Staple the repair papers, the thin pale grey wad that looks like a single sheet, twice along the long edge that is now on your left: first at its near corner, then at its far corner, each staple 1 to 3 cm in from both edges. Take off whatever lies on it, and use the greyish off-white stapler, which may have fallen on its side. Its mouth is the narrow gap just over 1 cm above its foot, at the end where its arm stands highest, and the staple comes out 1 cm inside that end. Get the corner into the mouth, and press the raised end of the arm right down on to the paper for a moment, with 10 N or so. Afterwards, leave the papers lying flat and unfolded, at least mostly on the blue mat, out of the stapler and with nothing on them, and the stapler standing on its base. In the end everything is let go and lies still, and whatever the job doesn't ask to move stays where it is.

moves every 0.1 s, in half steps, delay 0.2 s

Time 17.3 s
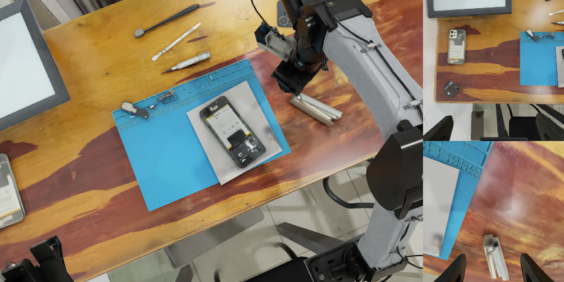C580 R544680317500600498565502576062 L435620232480588542591501541093

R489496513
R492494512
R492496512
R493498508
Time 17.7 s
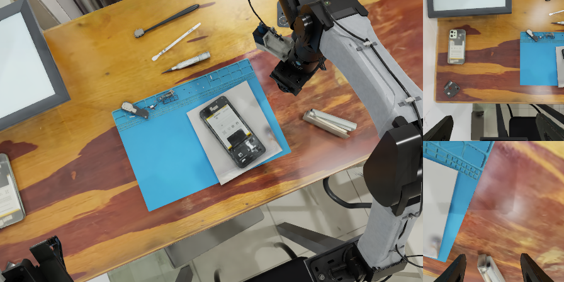C580 R543681318501600497564502577062 L435620232480588542591501541093

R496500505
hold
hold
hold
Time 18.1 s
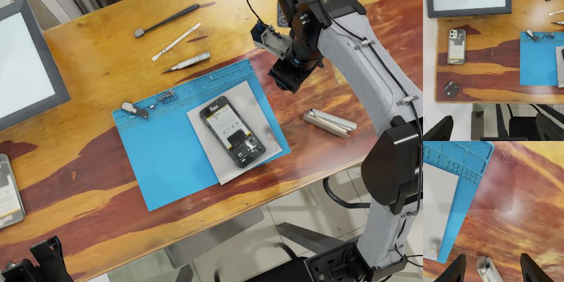C580 R542681319501600498563501577062 L435620232480588542591501541093

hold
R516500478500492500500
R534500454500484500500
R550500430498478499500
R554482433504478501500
